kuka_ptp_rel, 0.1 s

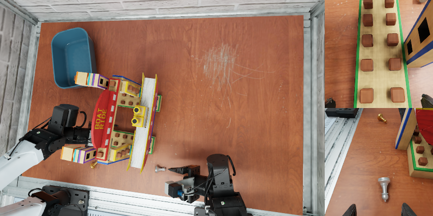R joints 13 70 15 -15 -61 -68, 136 -121 67, -4 89 -45, 100 3 -1, 51. L joints -15 98 45 -25 42 77, 250 117 41, -3 -69 -72, -100 9 -4, 93. Camera 318 -181 696, 9 17 -98, 7 -98 -17

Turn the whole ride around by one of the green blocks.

R: GRIP(52.2)
L: PTP_REL {A1 -0.44, A2 0.25, A3 -0.40, A4 1.26, A5 -0.05, A6 -0.56}
L: GRIP(94.0)
